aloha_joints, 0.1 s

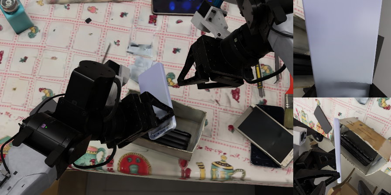R joints 15 98 95 -86 -38 7, 272 -46 218, -15 60 -78, 10 -78 -62, 45. L joints -28 63 44 -31 30 -55, 219 20 158, 25 -70 -67, 17 -65 74, 66. Camera 2 -2 861, 35 5 -94, 2 -100 -5
[-0.487, 1.102, 0.760, -0.546, 0.528, -0.964, 0.70, 0.267, 1.717, 1.656, -1.494, -0.672, 0.119, 0.47]

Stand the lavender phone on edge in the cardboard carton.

[-0.491, 1.089, 0.751, -0.486, 0.506, -0.962, 0.27, 0.256, 1.703, 1.685, -1.491, -0.690, 0.109, 0.47]
